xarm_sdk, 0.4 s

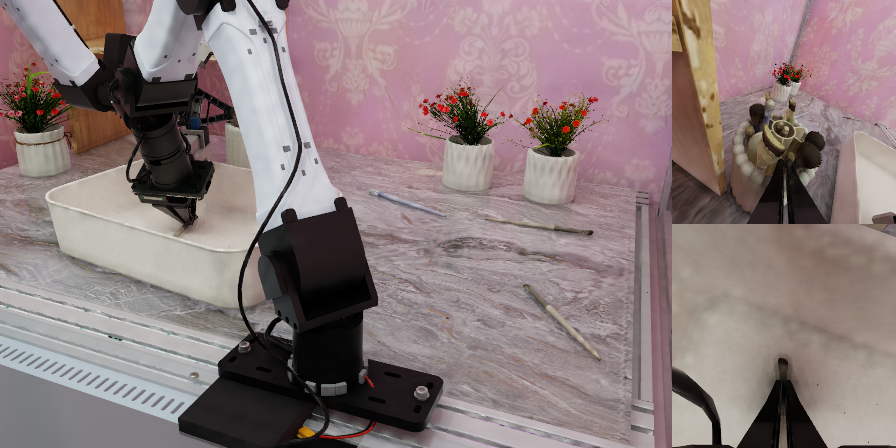R 281 55 17, 43 11 -89, 23 -97 -1, 6. L 468 96 132, 42 -89 -16, -84 -45 30, 4. Camera -438 -509 378, 84 38 -39, 41 -91 0
right.set_servo_cartesian([281.0, 54.5, 17.3, -179.2, -26.5, 12.9])
right.set_gripper_position(51)
left.set_servo_cartesian([468.1, 95.8, 131.7, 118.0, -70.0, -1.4])
left.set_gripper_position(34)

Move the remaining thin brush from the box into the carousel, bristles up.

right.set_servo_cartesian([293.1, 42.7, 83.6, -178.9, -25.4, 19.2])
right.set_gripper_position(0)
left.set_servo_cartesian([465.8, 95.8, 118.0, 118.7, -67.2, -2.2])
left.set_gripper_position(44)
